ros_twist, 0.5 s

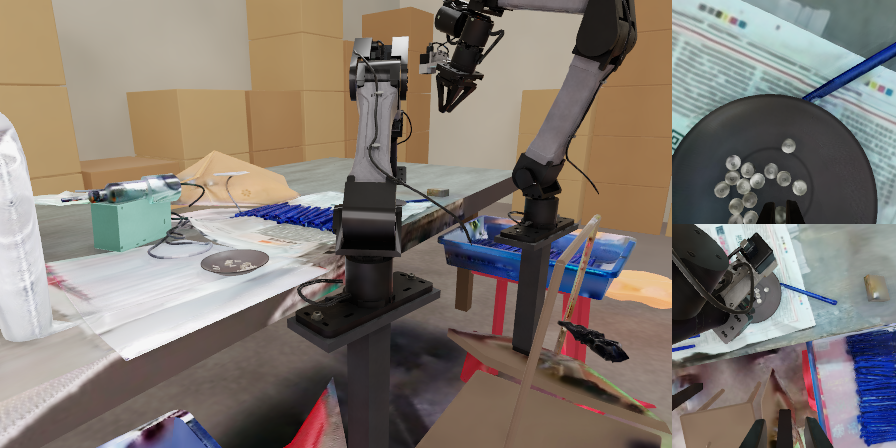R 245 -257 261, 41 -1 -91, -2 -100 0, 24. L 368 -189 25, 30 -37 -88, -77 -64 1, 8. Camera -369 628 267, 73 -63 -27, -66 -75 -2

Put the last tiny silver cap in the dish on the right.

right_twist: {linear: {x: 0.000, y: 0.000, z: 0.000}, angular: {x: 0.00, y: 0.00, z: 0.00}}
right_gripper: {position: 0.025}
left_twist: {linear: {x: 0.001, y: -0.001, z: 0.001}, angular: {x: 0.00, y: -0.01, z: 0.00}}
left_gripper: {position: 0.007}
